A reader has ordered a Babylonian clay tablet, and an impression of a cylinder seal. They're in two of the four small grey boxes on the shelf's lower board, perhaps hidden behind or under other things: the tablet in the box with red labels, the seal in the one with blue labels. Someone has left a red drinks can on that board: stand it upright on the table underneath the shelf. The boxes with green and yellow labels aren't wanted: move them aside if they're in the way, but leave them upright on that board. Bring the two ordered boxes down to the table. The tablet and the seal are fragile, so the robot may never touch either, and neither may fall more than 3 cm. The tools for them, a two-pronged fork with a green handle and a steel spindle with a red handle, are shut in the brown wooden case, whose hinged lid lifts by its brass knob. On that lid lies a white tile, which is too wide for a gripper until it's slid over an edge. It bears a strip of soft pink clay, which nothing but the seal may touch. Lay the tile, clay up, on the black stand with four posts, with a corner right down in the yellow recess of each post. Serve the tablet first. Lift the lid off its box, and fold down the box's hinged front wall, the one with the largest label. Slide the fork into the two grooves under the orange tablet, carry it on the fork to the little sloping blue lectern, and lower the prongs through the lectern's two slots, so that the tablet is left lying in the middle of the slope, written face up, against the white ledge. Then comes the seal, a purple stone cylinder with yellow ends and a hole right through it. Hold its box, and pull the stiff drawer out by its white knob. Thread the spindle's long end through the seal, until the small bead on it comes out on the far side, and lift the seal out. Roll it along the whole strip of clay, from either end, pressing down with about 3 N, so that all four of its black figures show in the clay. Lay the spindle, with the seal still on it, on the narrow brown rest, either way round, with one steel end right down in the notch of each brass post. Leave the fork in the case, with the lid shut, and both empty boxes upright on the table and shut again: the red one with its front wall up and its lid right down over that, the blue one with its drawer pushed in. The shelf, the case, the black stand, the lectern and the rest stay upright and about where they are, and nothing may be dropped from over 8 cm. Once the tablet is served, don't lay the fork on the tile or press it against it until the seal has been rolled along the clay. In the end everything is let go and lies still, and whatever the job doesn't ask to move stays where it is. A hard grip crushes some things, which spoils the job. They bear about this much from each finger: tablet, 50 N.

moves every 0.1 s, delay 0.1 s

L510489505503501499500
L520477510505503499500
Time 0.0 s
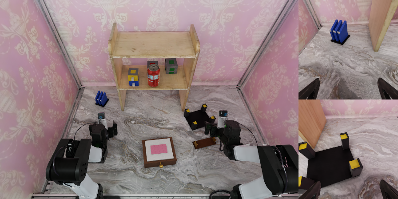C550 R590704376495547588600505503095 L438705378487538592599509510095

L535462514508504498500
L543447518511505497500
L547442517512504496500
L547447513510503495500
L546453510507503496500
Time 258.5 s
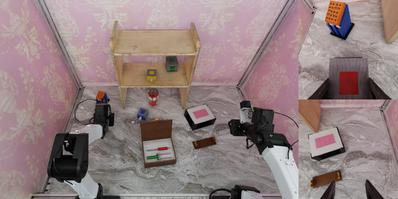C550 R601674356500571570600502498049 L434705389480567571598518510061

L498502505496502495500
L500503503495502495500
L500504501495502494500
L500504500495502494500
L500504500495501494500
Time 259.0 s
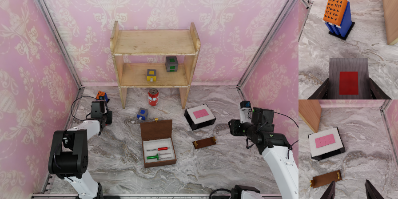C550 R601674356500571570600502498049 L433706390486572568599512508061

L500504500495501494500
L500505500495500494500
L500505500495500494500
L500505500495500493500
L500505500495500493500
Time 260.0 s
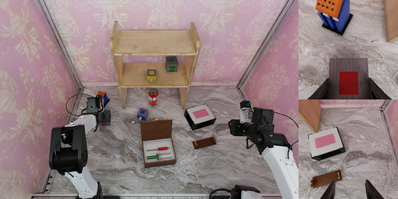C550 R601674356500571570600502498049 L432708391496580560600501505061

L501503499498499498500
L501502499
L501502499
L501502499
L501502499
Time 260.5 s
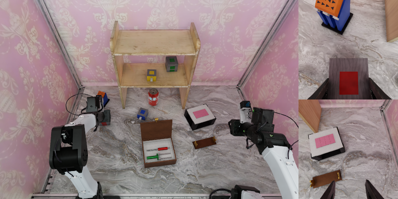C550 R601674356500571570600502498049 L432708391496580559600500506061

L501502499
hold
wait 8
R489493506502496500460 L500501499500500500520
R478486512504492500460 L500501499500500500520
R466482518504489500476 L500500500500500500511
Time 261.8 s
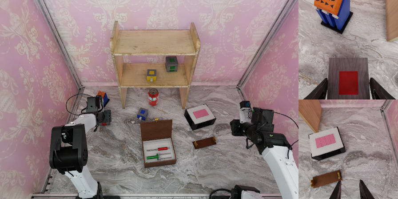C550 R599673356497571570600502502010 L433710390497581558600499506080

R462479522505488501500 L500496501
R464479522506489501500 L499495502
R464482521505489502500 L499489501
R462483521505489502500 L499483500
R459483522505488502500 L500477499
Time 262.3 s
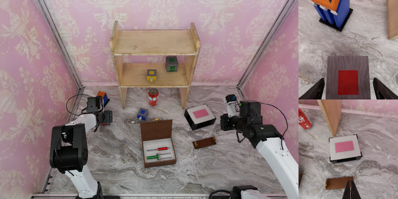C550 R583669363484569570598502520003 L433710390497582557600499506080

R471486516505492502500 L499476501503500500500
R470487516505491502500 L502468502506501500500
R466488518505490503500 L506465502507502500500
R457487522505487503500 L508463500507502500500
R453488523505485503500 L516466501510504500500
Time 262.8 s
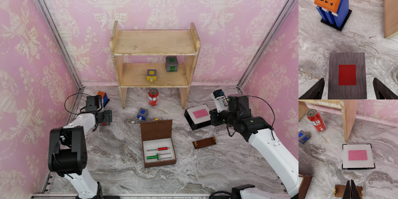C550 R570667369474568569594503533003 L433705388498582558600498506080

R453489522505485503500 L524471501512505500500
R453489522506484503500 L530477500514507499500
R452490521506484503500 L531484500515507498500
R452492521506483503500 L530485502516507498500
R451493521506483503500 L530483506518507498500
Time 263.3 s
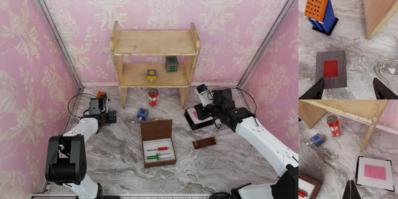C550 R554667377460566564587504549003 L444702386504576565600497497080

R451495521506483503500 L531483507519507498500
R450496520506483502500 L530483507519506498500
R450497519506483503500 L529485507519506498500
R451498519506483503500 L529485507520506498500
R451500519505482503500 L530486507521506498500
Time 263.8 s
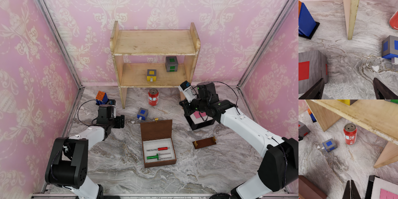C550 R538669384449563558577504564003 L455704384512568572599496487080

R451501518505482503500 L531487507521506497500
R451504517505482503500 L534491507521507497500
R452507515505482503500 L535497506521507497500
R455508514505484502500 L533500505520506497500
R456511514505484502500 L532501505520505497500
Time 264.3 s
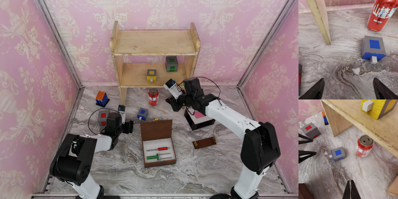C550 R522673391437561549564503577003 L469708382523555580597496474080

R456514513504484502500 L530498506521505497500
R460515511504485503500 L526496506520504496500
R462521510503486503500 L521493506518503496500
R463525509503486502500 L517489507517502497500
R464524510504487502500 L515487507516501497500
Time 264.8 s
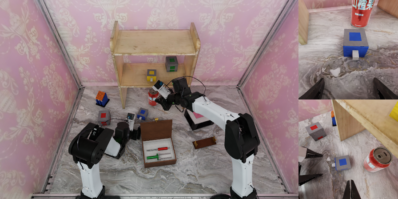C550 R508681397430559540551502586003 L480717381532545583594497466080

R468528507503488502500 L509487505513500498500
R475528503502490502500 L504486504510499498500
R479525501501491502500 L500485504508499499500
R482521501501492502500 L499488503506499499500
R483516501501493502500 L499491502505499500500
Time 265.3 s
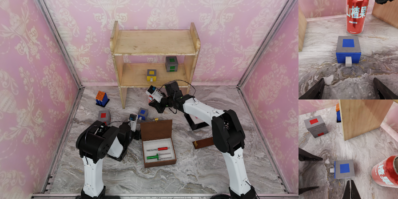C550 R500694400426559533542502591003 L483715382534537586593498464080

R486509499502494502500 L499492502504499500500
R486508499501494502500 L499494501503499500500
R487508499501495502500 L499496500
R487511500501495502500 L500498500
R488514498500495501500
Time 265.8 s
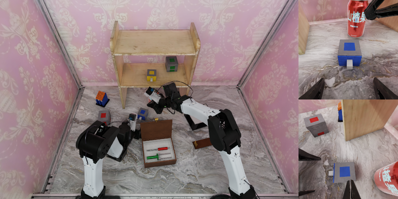C550 R498696401425558531540502592003 L483714383533534588594499465080

R488514498500495501500
R487513499500495501500
R488510499501495501500
R489507498501496501500
R491505497501496501500
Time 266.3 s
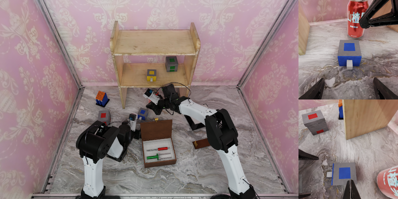C550 R497699401425559530538502592003 L483714383533534588594499465080

R491504497500496502500
R492504497500497502500
R492505498500497501500
R493505498
R495504498
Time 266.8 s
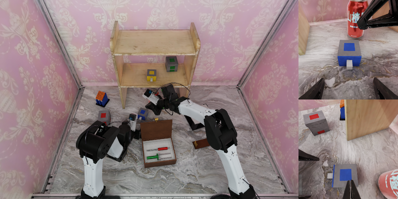C550 R495700401424558529536501593003 L483714383533534588594499465080

R498502498
hold
hold
hold
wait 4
R497506502 L500499500500500500462
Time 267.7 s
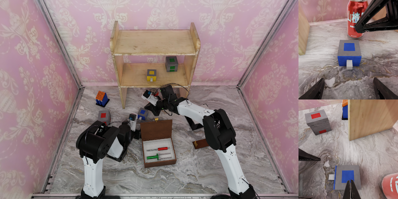C550 R494701400423558527535502594003 L483714383533534588594499465080

R493512504 L500500500500500500462
R490519505 L502501504500500500481
R489525505 L504502509
R492526502 L506504513
R495522502 L507508514
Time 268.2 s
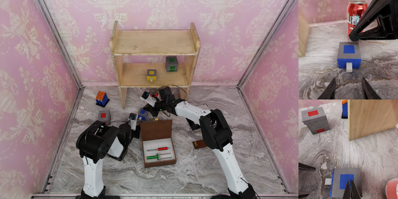C550 R492706401423558527534502594003 L484712384534532589594499465043

R500519500499502499500 L506515512
R504519498497503497500 L505517512497500501500
R507523495495503496500 L503515511
R509528492493503494500 L502513510
R510531491492503494500 L501512507
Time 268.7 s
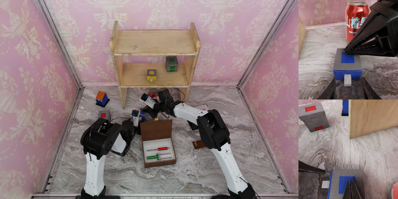C550 R491710402423558527534502594003 L487714390534532589593499464043

R509529492493503494500 L500512505
R510530491492503493500 L499512502
R511533490491503493500 L499511501
R512535489490503492500 L498510500
R513538488490504491500 L498510500
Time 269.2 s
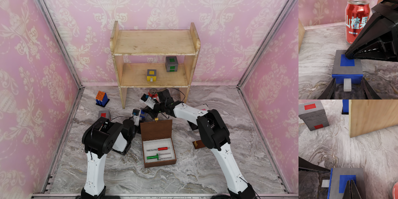C550 R491710401423558527534502594003 L487714392534532589593499464043

R514540487489504491500 L498510500
R514540487489504491500 L499508500
R514540487489504491500 L499504501
R514540487489504491500
R514540487489504491500
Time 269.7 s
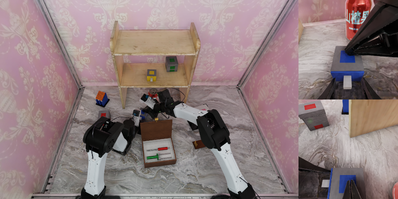C550 R491710402423557527534502594003 L487716391534533588593499464043

R514539487489503491500
R514539486489503491500
R514539486489503491500
R514539486489503491500
R514539486489503490500
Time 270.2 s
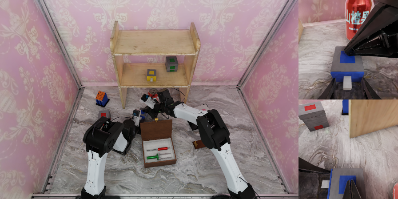C550 R491710402422557527534502594003 L487717391534534588593499464043

R514539486489503490500 L500500500500500500465
R514539486489503490500 L500500500500500500465
R514539486489503490500 L500500500500500500484
R514539486489503490500
R514538486489503490500
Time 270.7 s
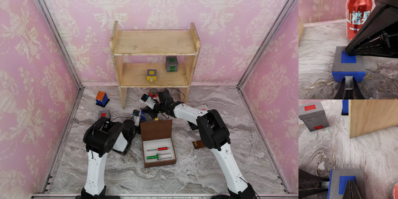C550 R491710402422557527534502594003 L487717392533534588594499465012

R514538486489503490500
R514538486489503490500 L501500499500501500504
R514538486489503490500
R514538486489503490500
R514538486489503490500
R514538486489503490500
R514538486489503490500
R514538486489503490500
R514538486489503490500
R514538486489503490500 L499500496
R514538486489503490500 L498500492
R514538486489503490500 L497501488
R514538486489503490500 L496501484
R514538486489503490500 L495501483
R514539486489503490500 L494500483
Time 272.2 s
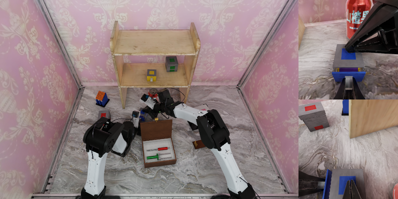C550 R491710402422557527534502594003 L486717389534532588594499465012

R514539486489503490500 L495500487
R514539486489503490500 L495500488
R514539486489503490500 L495501488
R514539486489503490500 L495500487
R514538487489503490500 L495500487
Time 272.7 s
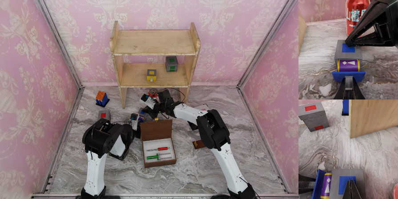C550 R491710402422557527534502594003 L485717385534532588593499464012

R514539486489503490500 L495500487
R514539486489503490500 L495500488
R514539486489503490500 L495500490
R514539486489503490500 L496500493
R514538486489503490500 L497500495
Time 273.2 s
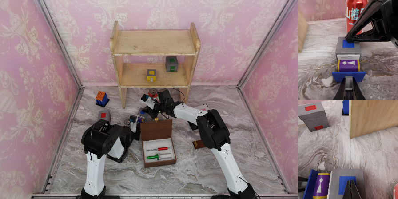C550 R491710402422557527534502594003 L484717383534532588593499464012

R514539486489503490500 L497500495
R514539486489503490500 L497500496
R514539486489503490500 L497500496
R514538486488503490500 L498500496
R514539486488503490500 L498500498
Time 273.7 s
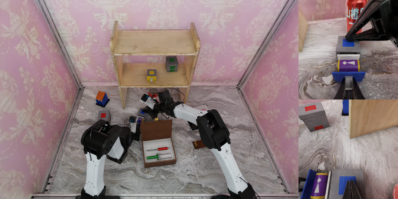C550 R491710402422557527534501594003 L483717382534533588593499464012

R514538486489503490500
R514538487489503490500
R514538487489503490500
R514538487489503490500
R511529491491503492531 L499501500500499500521
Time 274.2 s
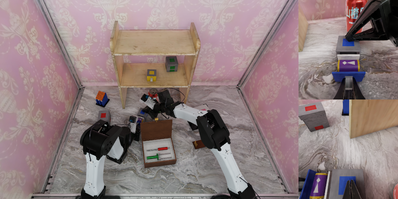C550 R491710401422557527534502594003 L483717382534533588593499464012

R508520495494503494531 L500501500500499500521
R505512495495502496517 L497496494501499500513
R502505496497501498500 L495489489
R499498498499500499500 L493485483503499499500
R497490500500500501500 L494480483504499498500
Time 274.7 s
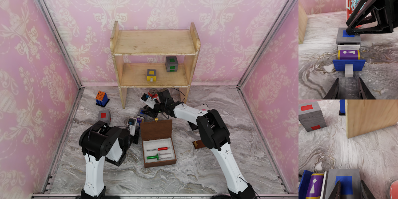C550 R491710403423557529536500593032 L481719377533538586593500464032

R498485499 L498481492505500498500
R500480498501500501500 L500485499505500498500
R505470493500499500500 L502489504505499498500
R511460488499499499500 L502491504504499498500
R512447482499498497500 L502491504504499498500
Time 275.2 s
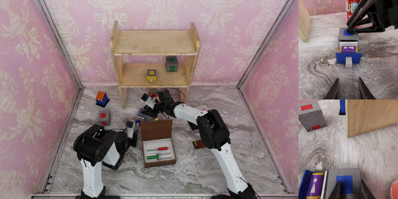C550 R492710401424559528536503593033 L480716372534537586593500464032

R510434481502496497500 L502490505504499498500
R506424482506495499500 L502491505504499499500
R503419482508494499500 L501492504504499499500
R501418481508494499500 L501494504503499499500
R499431487508495500500 L500496503
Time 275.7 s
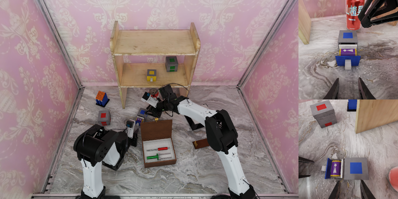C550 R496699394428566522533505594033 L480714373534535588593500464032

R501433485508495500500 L500499502
R502446490507497501500
R504441485507496500500
R504432481507495499500
R502433483508495501500 L500502500
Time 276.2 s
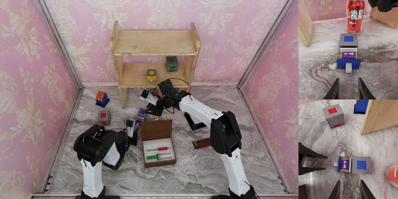C550 R497689388432571517528504596033 L480713374533533588594500465032

R504429478509494500500 L500502500
R508432472507493498500 L500502499
R508442478507495499500 L500502499
R510444473506494498500 L500502499
R514447467506493497500 L500502499
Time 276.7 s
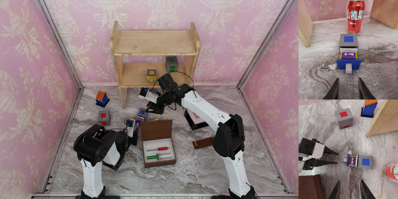C550 R499677380435575514522501597033 L480713374533533588594500465032

R513449470506493497500 L500502499
R515448466506492497500 L500502499
R517449463506491497500 L500502499
R521457457505490495500 L500502499
R523462454504489494500 L500502499
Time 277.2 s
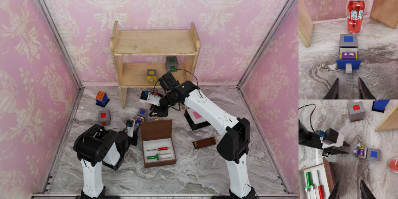C550 R503671369442581507515501599033 L480713374533533588594500465032

R519468463504490496500 L500502499
R521479462502490494500 L499502500
R523488460501490493500 L500502499
R522491462501491493500 L500502500
R520495464503491495500 L500502500
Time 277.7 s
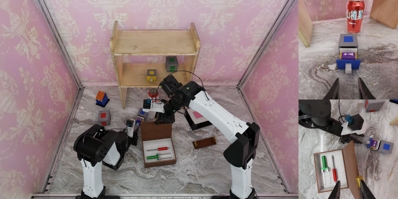C550 R510670354453588497502504600033 L480713374533533588594500465032

R518499467505491497500 L499502500
R516500473505492499500
R509505483507493502500
R503510491508495504500
R502516494508495505500
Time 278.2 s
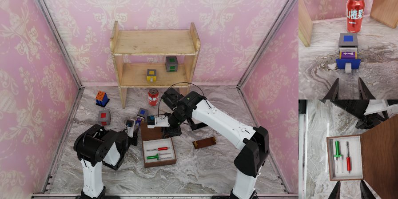C550 R517680342462592491494508600033 L480714374533533588594500465032

R499515496508496506500
R496508500508496507500
R494501502509497507500
R493495503509497507500
R494493502508497507500
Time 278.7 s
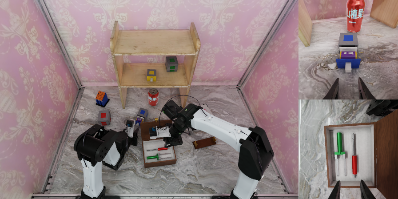C550 R519693339465593489492509599033 L480714374533534588594500465032

R494490503507497507500
R493488503507498507500
R493487504507498507500
R493488503506498506500
R493488503506498506500
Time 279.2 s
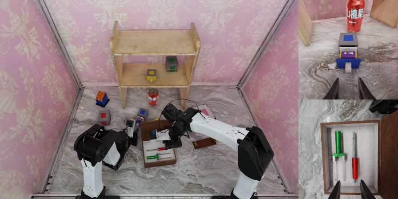C550 R519698339465593490490507599033 L480714374533534588594500465032

R493490503505498506500
R494489502505498506500
R494487502505498505500
R494485502504499505500
R494484502504499505500
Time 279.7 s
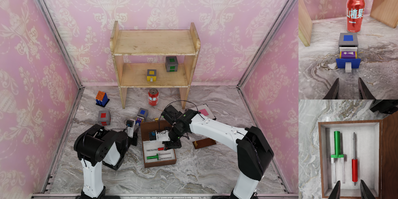C550 R519699339464593491490506599033 L480714374533534588594500465032

R495484503504499505500
R495484503504499505500
R496485502504499505500
R496486502503499504500
R497489501502499503500
R498495500
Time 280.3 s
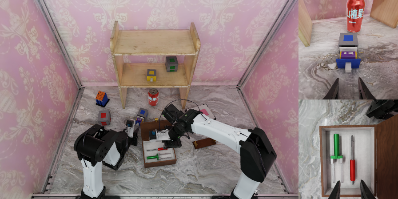C550 R518696340461592494489502599033 L480714374533534588594500465032

R498498500
R498498500
R498498500
R498498500
hold
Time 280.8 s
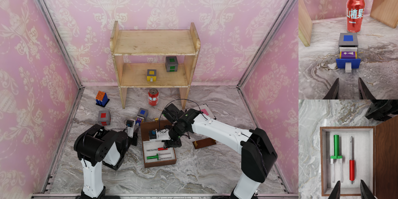C550 R518696340460592494489501599033 L480714374533534588594500465032

hold
R500502499
R501502499
R501502499
R501502499
R501502499
R501502499
R501502499
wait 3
R501506501
R501510502
R501514503
R502519504
R502522504
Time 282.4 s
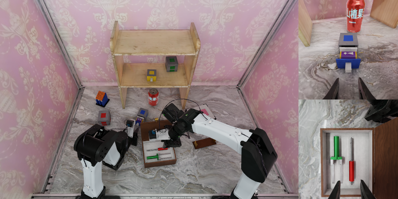C550 R517696340460591494488501599033 L480714374533534588594500465032

R502524506500499500500
R501524506
R501524506
R502524506
R502523506
